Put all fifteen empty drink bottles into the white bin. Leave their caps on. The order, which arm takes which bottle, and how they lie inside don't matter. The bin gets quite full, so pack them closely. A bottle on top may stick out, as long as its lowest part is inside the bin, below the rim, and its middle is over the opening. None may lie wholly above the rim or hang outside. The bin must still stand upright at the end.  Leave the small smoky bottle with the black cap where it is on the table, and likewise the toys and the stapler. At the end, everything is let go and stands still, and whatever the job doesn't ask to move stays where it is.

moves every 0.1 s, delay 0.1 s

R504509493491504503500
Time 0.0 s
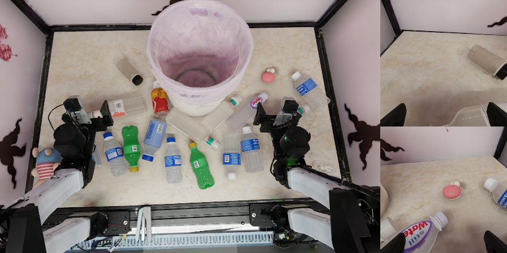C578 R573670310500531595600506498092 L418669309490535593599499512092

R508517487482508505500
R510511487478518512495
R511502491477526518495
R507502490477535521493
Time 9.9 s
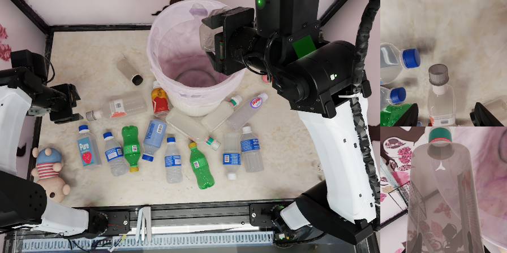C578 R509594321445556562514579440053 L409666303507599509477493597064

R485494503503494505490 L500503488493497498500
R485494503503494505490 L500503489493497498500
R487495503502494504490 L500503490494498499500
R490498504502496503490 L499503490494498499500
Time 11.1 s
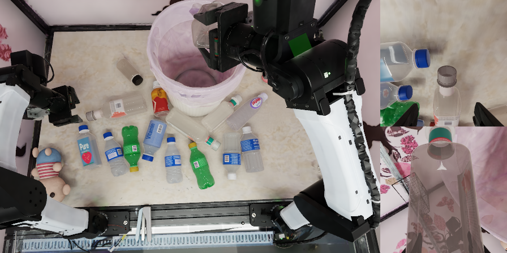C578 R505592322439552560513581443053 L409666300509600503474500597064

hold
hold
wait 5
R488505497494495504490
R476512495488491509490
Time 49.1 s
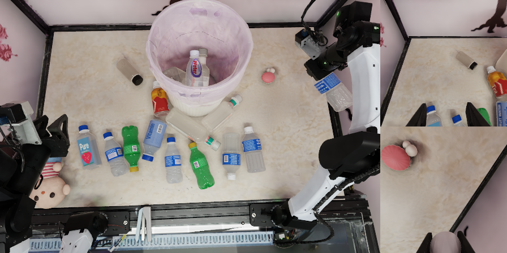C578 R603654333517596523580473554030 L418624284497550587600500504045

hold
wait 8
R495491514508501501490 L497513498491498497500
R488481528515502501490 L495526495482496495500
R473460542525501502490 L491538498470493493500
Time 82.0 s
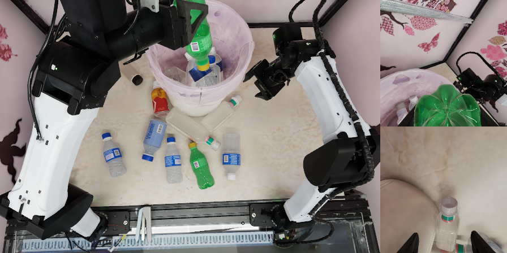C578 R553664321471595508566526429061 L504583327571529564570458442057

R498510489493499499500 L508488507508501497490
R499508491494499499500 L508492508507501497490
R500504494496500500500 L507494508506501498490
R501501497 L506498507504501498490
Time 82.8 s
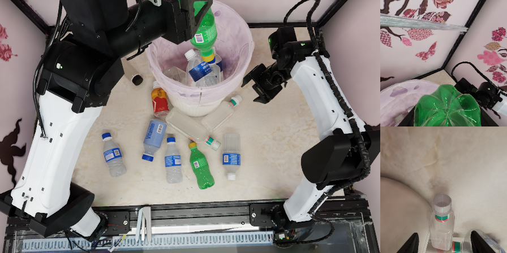C578 R552667318471596501566521428061 L505579329572522566568461438057

L500504500
L500504500
L500503499
hold
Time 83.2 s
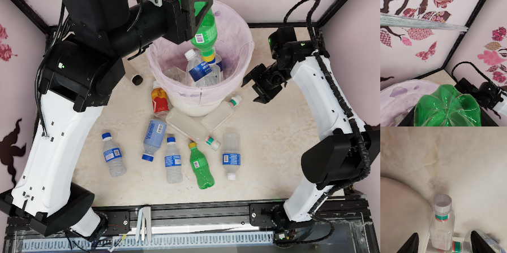C578 R552667318471596501566521428061 L506580329572522566568461438057

hold
L506501505502501500490
L513503511506502500490
R498501506503502500500 L524517519506503502490
R495503511505504500500 L533527524506504502490
R492511512506505500490 L534537522503505504490
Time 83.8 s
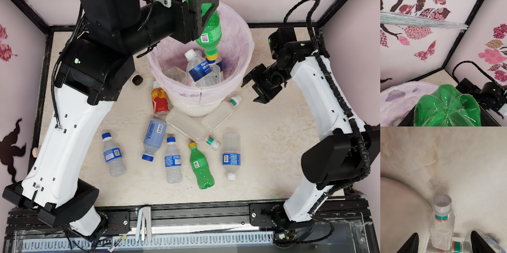C578 R552667318471596502565521427061 L512587334574523564567463436057

R488515512507505500490 L530539519502504504490
R485521509506503500494 L524537513500504504490
R484523510506502500500 L520534509499504504490
R486522509506501500500 L518538506497504505490
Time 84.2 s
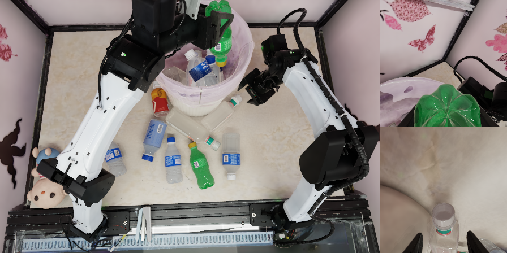C578 R548676318471596503563522425051 L521603339575530559566464434057

R489524507504500500500 L517545505495504506490
R492522504502499499500 L514547503493504506490
R494520502 L512546501492503506490
R496517499499499499500 L509541500493503506490
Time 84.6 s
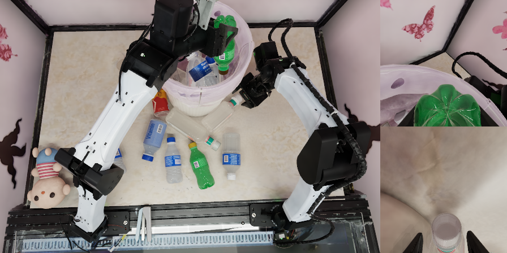C578 R546681318470595504563523426051 L526616341575537555566463434057

R497514497498499498500 L507538499493502506490
R498509499 L504529498495501504490
R498506500 L502521498496501503490
R499505500 L500512499498501502490
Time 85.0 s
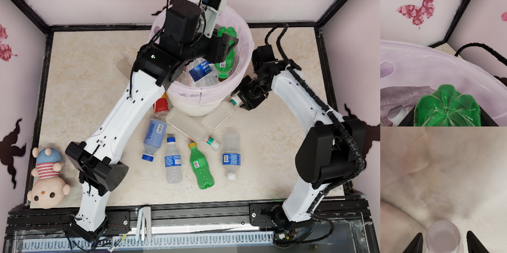C578 R545684317471596503564522426051 L528626341575543551566462435057

R499505501 L499503500
R499505501 L499502501
R499505501 L499502501
R500504501 L499502501
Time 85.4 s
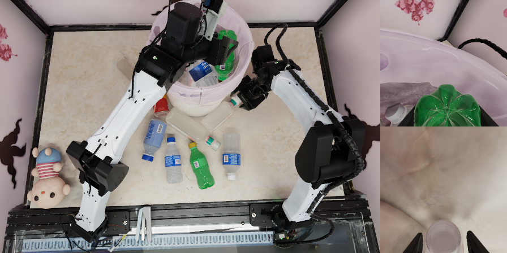C578 R545684317471596502564521426051 L528627340575544550566462435057

R500503501500500499460 L499502501499500501514
R501501501500500500460 L499502500499500501512
R501501501500500500467 L499501500499500501510
R501500501500500500467
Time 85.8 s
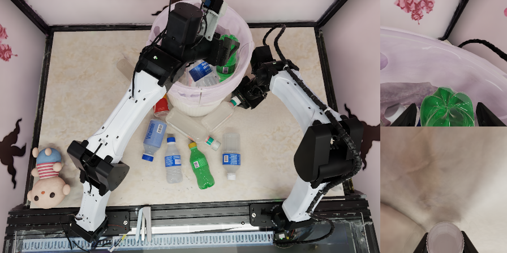C578 R544685317471596502564521426035 L528628341575545550566462435068

R501500501500500500467
hold
R501500498499500499490 L499500500
R502499495498500499490 L498501501501499501500
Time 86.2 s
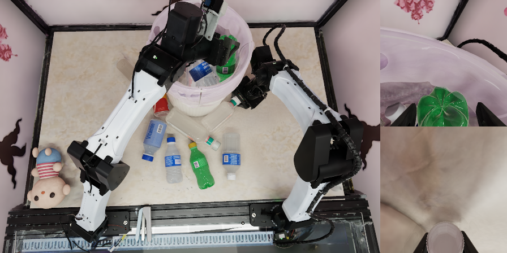C578 R544685317471596502564521426035 L528628340574545549566462435068

R504492488495500499490 L495496502502497502500
R506486482493499499490 L491492503503496503500
R511464474492498498490 L479479503506493505500
R515441470494498499490 L470464502509491507500
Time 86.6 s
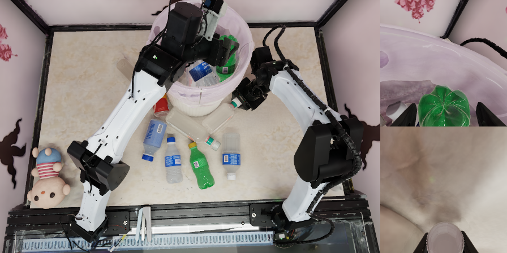C578 R545684313472596496564515425035 L527629340573547550567464436068

R519421469499498500490 L457450491510489512500
R523408467503499501490 L444434482511487515500
R520419477507500502490 L432433462508488521500
R514438486509500502490 L425442446504489527500
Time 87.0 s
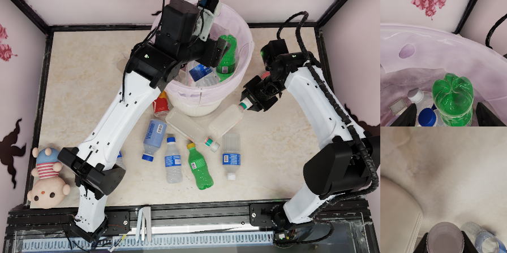C578 R550666308473596497564516425035 L519623338563554556575475439068

R507464490506500501490 L428467434498492530500
R503480492503499501490 L434491430492495532500
R502485494 L455502447492497523500
R502485495503499501490 L475506462493499514500
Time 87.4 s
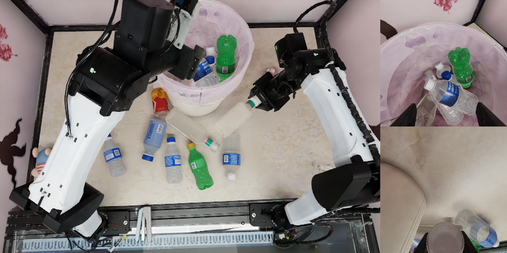C578 R552658306472596501563519425035 L499608319544567560583497444068

R501485495503499501490 L486506479495499507500
R501485496503499501490 L489503488498498504500
R501486496503499501490 L491496492
R501489497 L491494493
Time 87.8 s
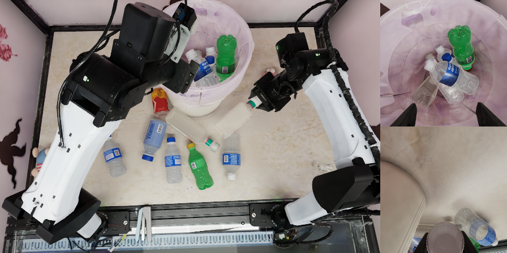C578 R553656305472596502564520426035 L498612315540573555582498443068

R501494499 L492490493
L493490493
L494488495
L497491497
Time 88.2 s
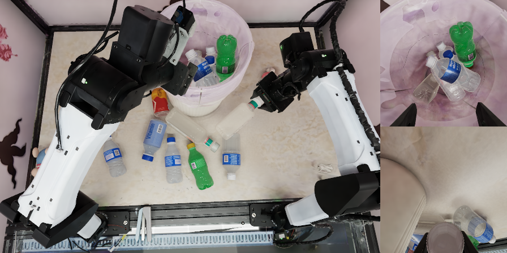C578 R553654305472596503564521426035 L496610313539572557583499444068

L498498500
L500503501
L501504501
L501501501
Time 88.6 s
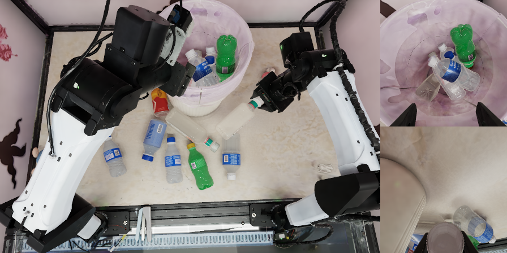C578 R553654305472596503564521426035 L496610313538572558583500445068

hold
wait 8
R502491499502499498490 L493489509503495496500
R504481497504498497490 L485479516506490493500
R505458496512496496490 L462468525508481490500
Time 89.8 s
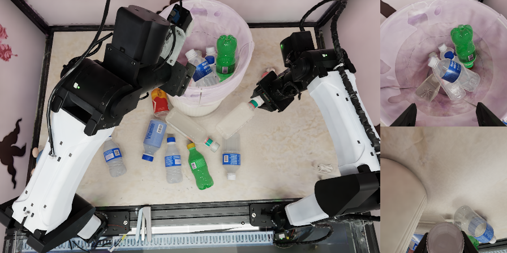C578 R553653306472596504564522427035 L496609313539571558584499445068

R506438493518495495490 L440460530510473488500
R505418491526495496490 L420466529507468488493
R504409491530496496490 L412478523503466490493
R499409491533496498490 L420508515494470491494
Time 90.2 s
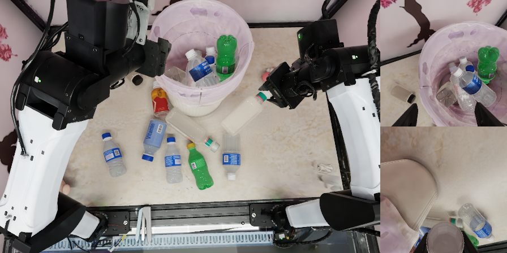C578 R555630306473593526567537436035 L475599323527563573596492472061

R495412494533497499490 L430534513486473492500
R491413500535497501490 L452561509479479491495
R490409507539498502490 L469574505475485490500
R491405515543501501490 L490585502473491488495
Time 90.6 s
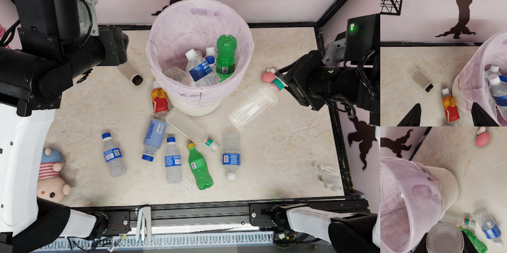C578 R553606304471581552568555452035 L456609326513571570599485497057

R493400522546503501490 L503588503473494486500
R497406537546508497490 L515591506475497483500
R502413548545512495490 L522591508477498481500
R502446560535514490490 L526588508480499479494
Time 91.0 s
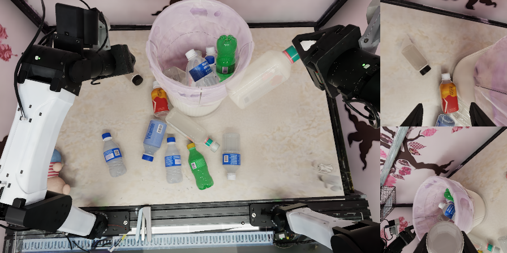C578 R551578310473550583567571479035 L458639327521586547595471509053

R501476570525516486490 L530584509482500479494
R493506560511511488490 L520572502484500486500
R487521544503505491490 L509562495485500493500
R491509522503502495490 L502538493490500497500
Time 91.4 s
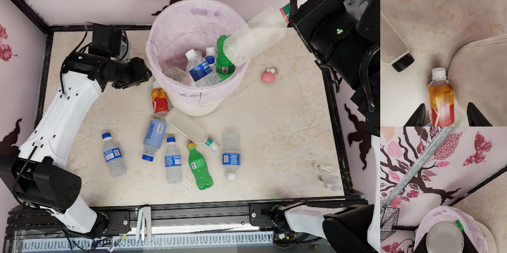C578 R548581328487543589574564480035 L464662328533589533591461515048

R496494509505501498490 L500521494494500498500
R498488505506501500490 L499513495495499498500
R498489505506501500490 L498513494495499499500
R497489505506501500490 L497513493495499499500
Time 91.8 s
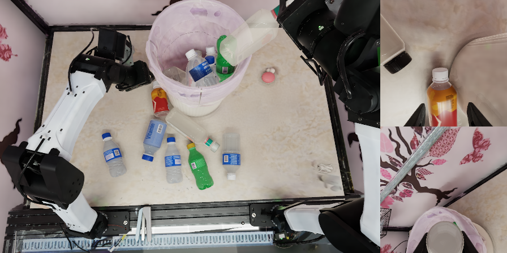C578 R548582329488544589575562479035 L465664328534588532590460516048

R497489505506501500490 L497514493495500499500
R497490504505501501490 L497512493495500500500
R498493503504501501490 L497508496496500500500
R500496502 L497506497
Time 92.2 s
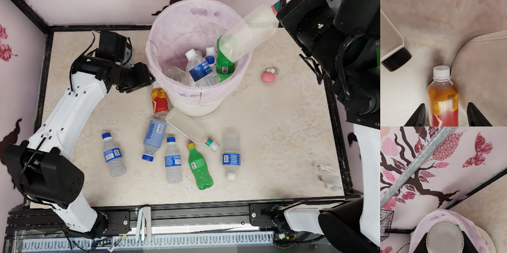C578 R547580330488541591575563481035 L465666327535589530590459517048

L498504497
R500502500 L499501498
R500504499
R500503499
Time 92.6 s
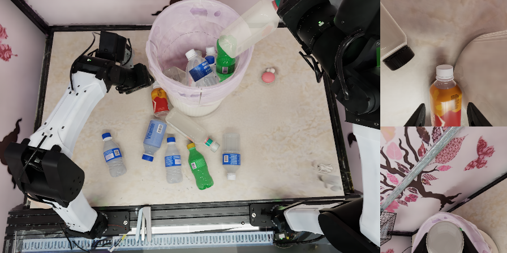C578 R547579331489539591575564482035 L464668326535590528590460518048

hold
R500499498
R500499498 L500498501
R500499498 L500498502
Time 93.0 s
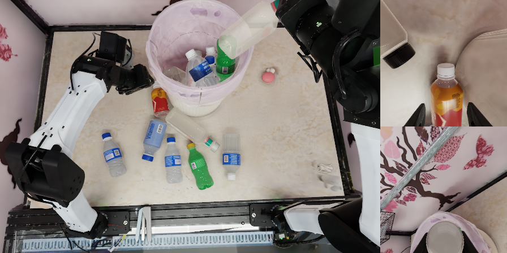C578 R547580331489539591575564482035 L464668326534590527590460518048

R500499498 L501498502
R500499498 L501498502
R500499498 L500498502
R502491511507504493490 L500498501
R503483523514508485490
R487483535519511479490
R471490544520511475490
R454511544514509476490
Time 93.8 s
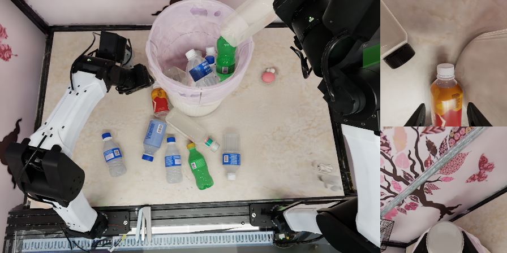C578 R544574334497527596581557486035 L464668326534590527590460518048

R450525540510508478490
R458536531505508482490
R465541526502507485490
R476547524499507487490
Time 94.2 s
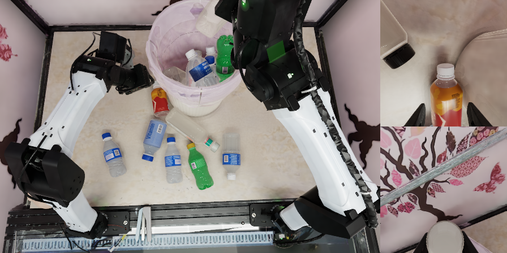C578 R526583344505519598590541488035 L464668326534590527590460518048

R482553524496507488490
R488559522494506489490
R490562520492505490490
R493558516492504491490
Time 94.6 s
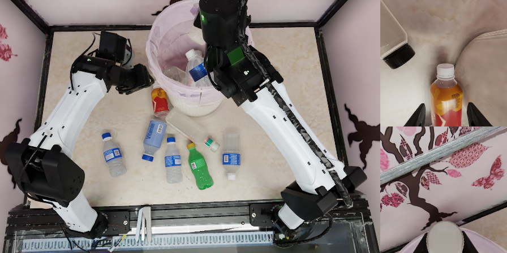C578 R519600350512523597594530481035 L464668326535590527590460518048

R494551514493503492490
R495540510494502494490
R496531508495501495490
R497522506496500496490
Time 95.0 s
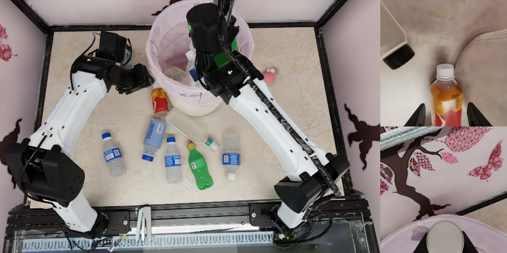C578 R518610352515528595595524478035 L464668326535590527590460518048

R498518505497500496490
R498518505497500496514
R498518505497500496512
R498516505497500497511
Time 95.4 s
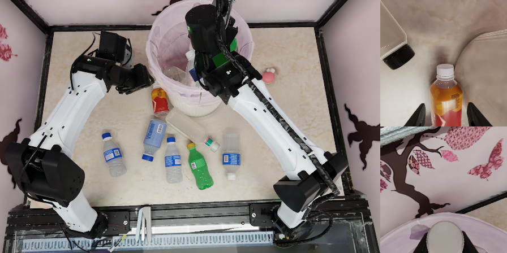C578 R518611352515528595595524478046 L464668326535590527590460518048

R498517505497500497500
R498516505497500497500
R499513503498501497500
R500507501498500498500
